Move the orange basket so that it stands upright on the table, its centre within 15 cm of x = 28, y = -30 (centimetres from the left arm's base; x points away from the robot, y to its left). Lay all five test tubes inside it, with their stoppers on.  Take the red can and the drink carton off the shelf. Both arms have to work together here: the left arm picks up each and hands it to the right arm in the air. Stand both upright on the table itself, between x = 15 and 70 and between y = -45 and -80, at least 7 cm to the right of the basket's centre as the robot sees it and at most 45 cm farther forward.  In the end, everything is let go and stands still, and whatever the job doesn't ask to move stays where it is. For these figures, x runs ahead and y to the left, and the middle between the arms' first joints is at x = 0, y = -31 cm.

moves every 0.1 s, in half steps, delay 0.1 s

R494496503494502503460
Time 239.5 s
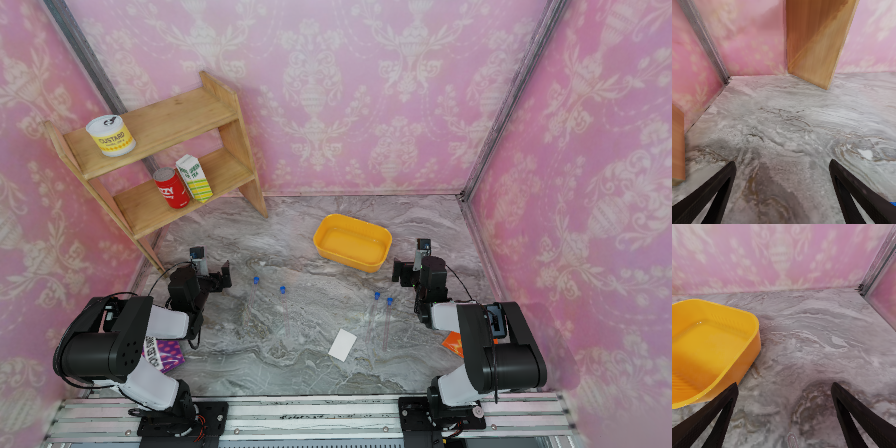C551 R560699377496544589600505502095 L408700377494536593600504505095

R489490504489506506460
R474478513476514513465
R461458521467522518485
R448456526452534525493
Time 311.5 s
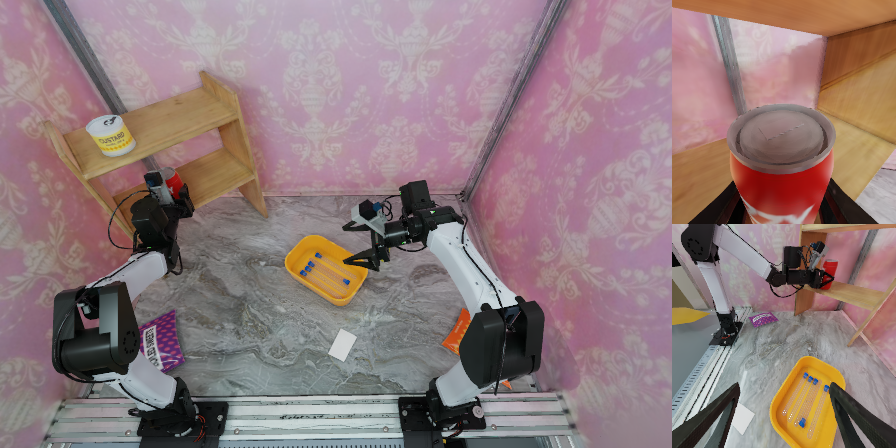C551 R507647354406534501501500600091 L389651409482504598598500518058

L508478464
L514474432
L519472407
L537474391506508501490
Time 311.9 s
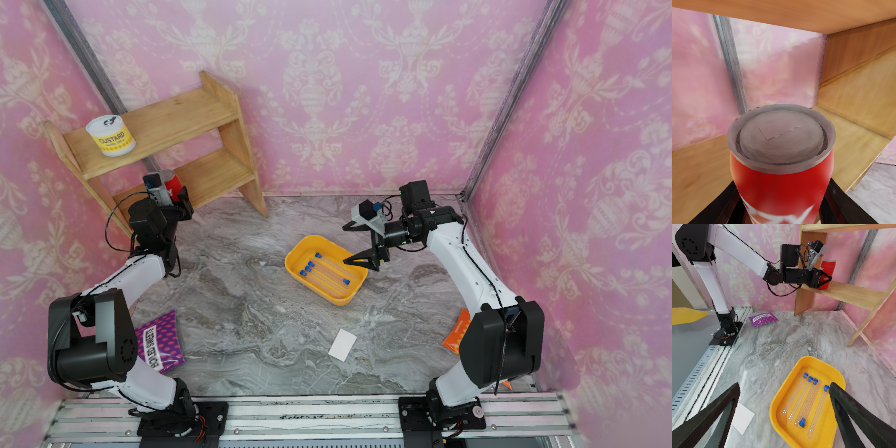C551 R507647354406534501501500600091 L390651404482507598598500518058

L552476388509516502490
L583482401509534502490
L606490413511548502490
L638494432513566502490
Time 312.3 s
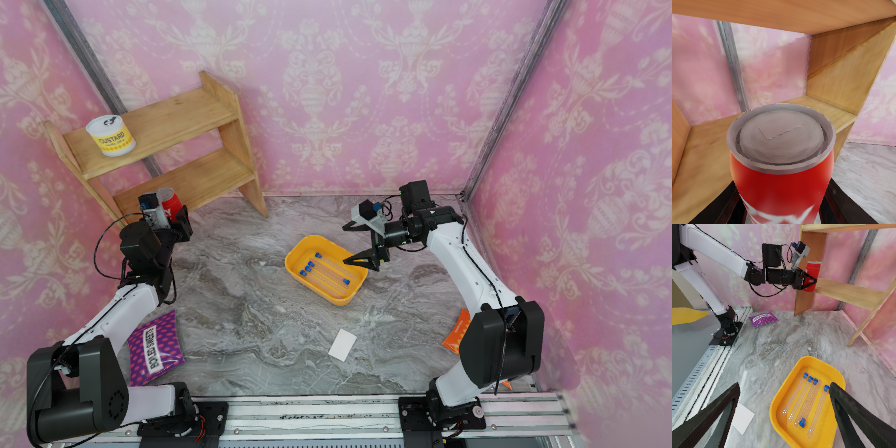C551 R507647354406534501501500600091 L396652388489510599599499511058

L660490440516578501490
L670486442518586501490
L674480439522590500490
L675474435526592499490
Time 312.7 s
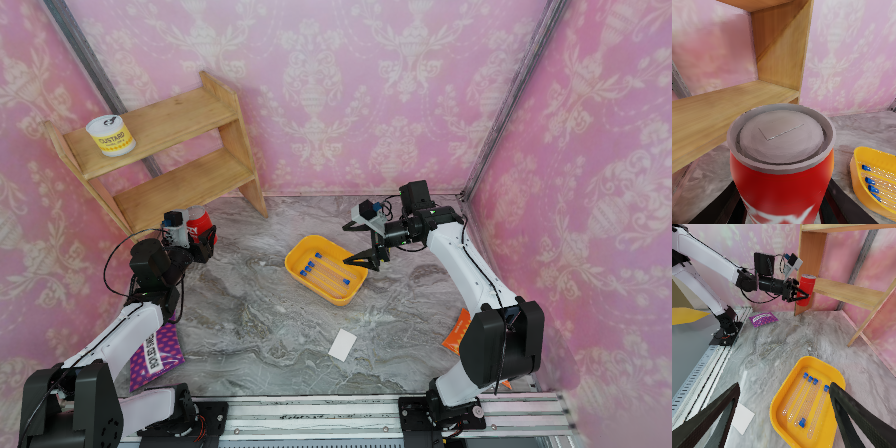C551 R507647354406534501501500600091 L421662378530516594595494470058

L675470433530592498490
L673472433530592498490
L671482434528592497490
L666488430526592497490
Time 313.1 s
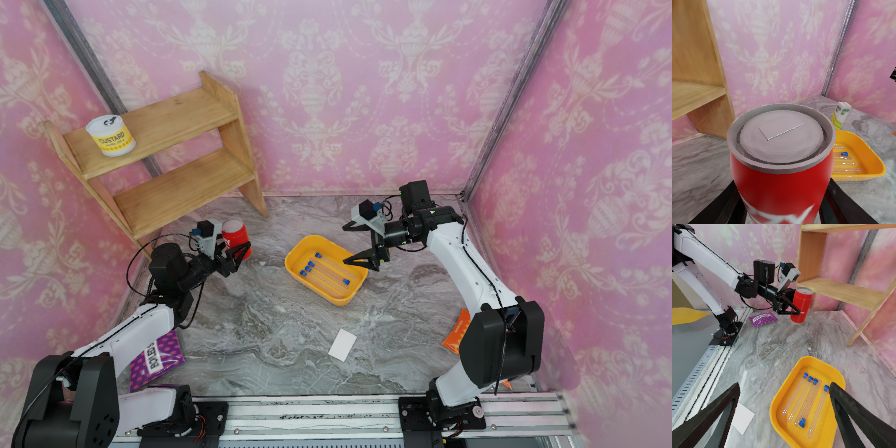C551 R507647354406534501501500600091 L447665370569514571573491432057

L662484429528592495490
L658474432531590492490
L655462435535588489490
L635460438534578487490
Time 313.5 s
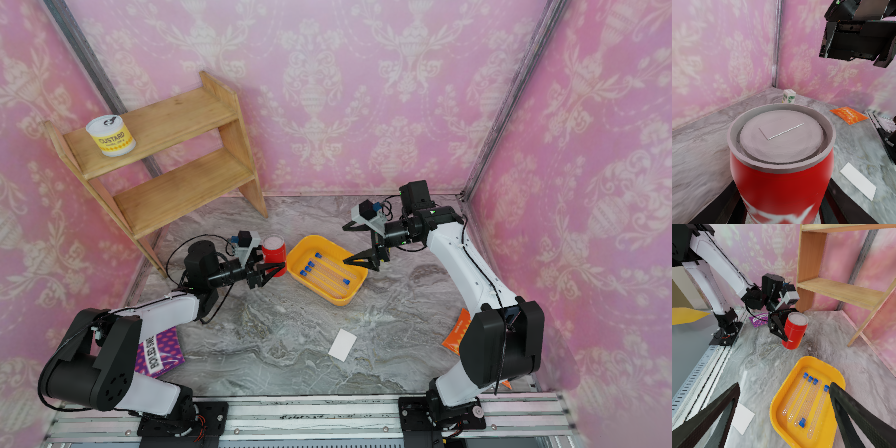C551 R507647354406534501501500600091 L469672363591514539541487410057

L613462442530570488490
L579464455526552489490
L555466465524540489490
L530466474522524490490
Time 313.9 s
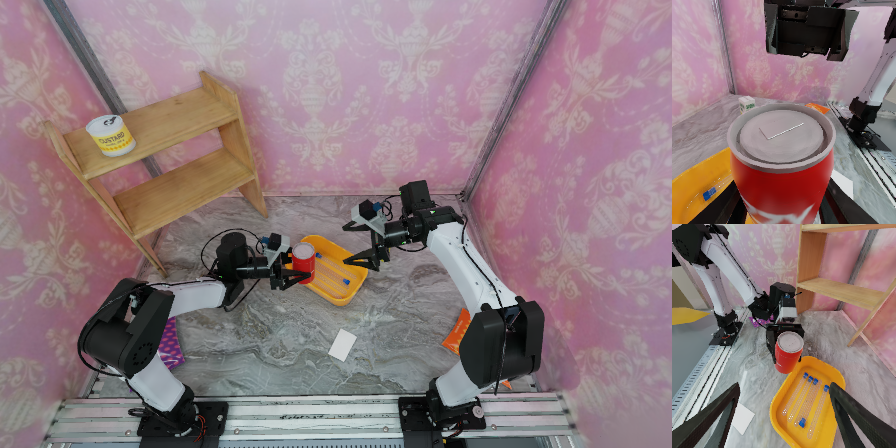C551 R507647354406534501501500600091 L486673356599509509510490401057

L515468481521516492490
L509466484519510492490
L508466486519508492490
L508466488519508492490
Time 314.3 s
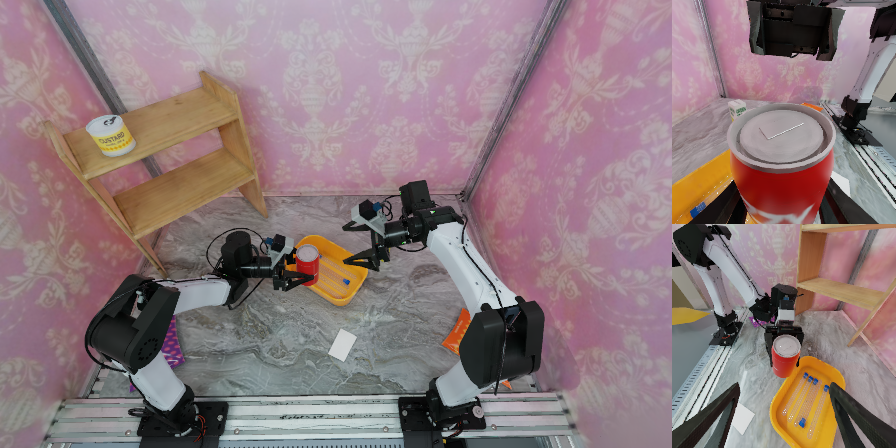C551 R507647354406534501501500600091 L488673355600508503504491400057

L508468488517508493490
L506470491517506493490
L503474493513504493490
L502482498507502497490
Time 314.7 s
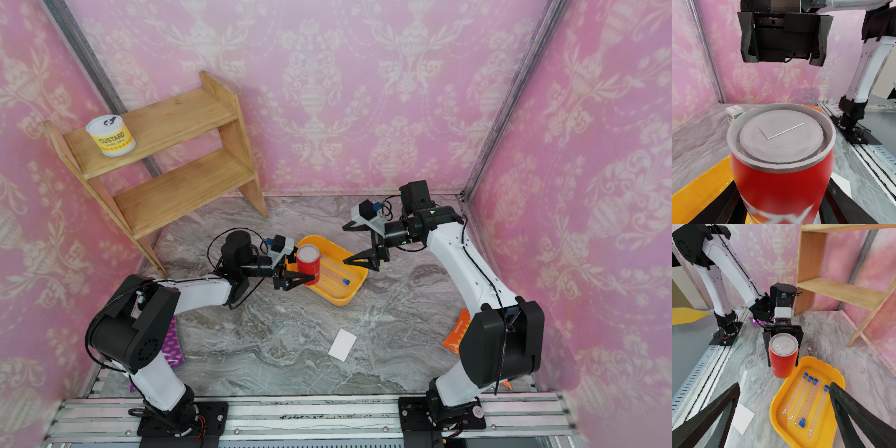C551 R507647354406534501501500600091 L489670354600506500501497400057

L500488498
L500492500
L498496500
L500496500
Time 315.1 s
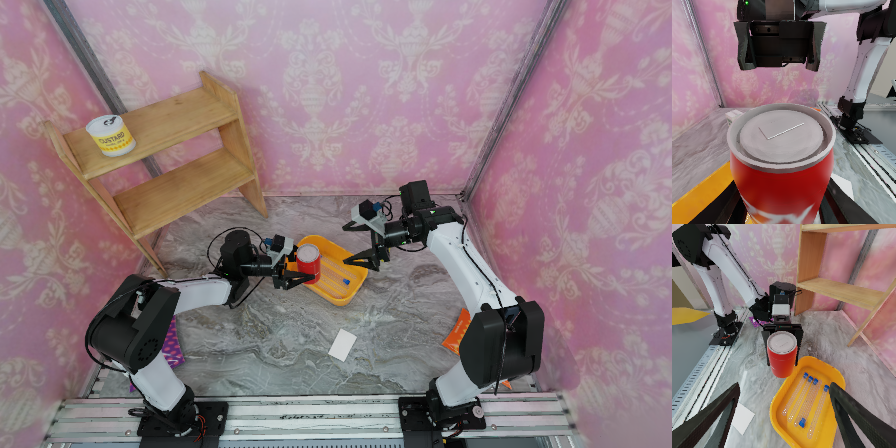C551 R507647354406534501501500600091 L489669354600505500500499400057

hold
hold
hold
hold
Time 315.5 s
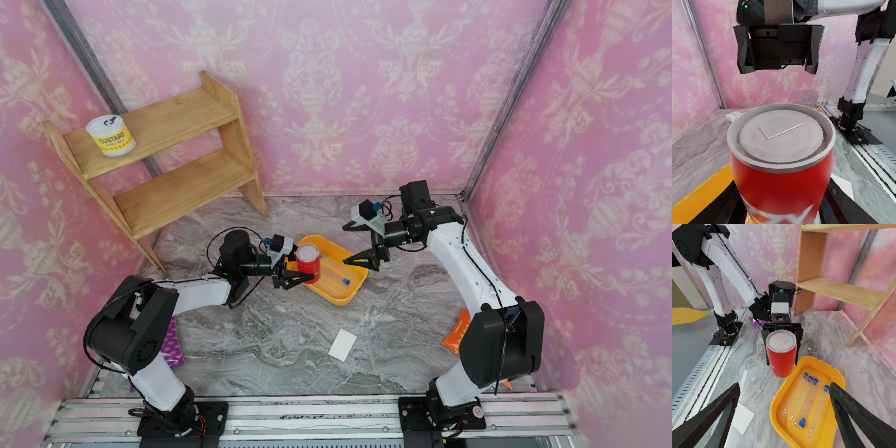C551 R507647354406534501501500600091 L489668354600505500500499400057

hold
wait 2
R492504500
R486508499
R465516500
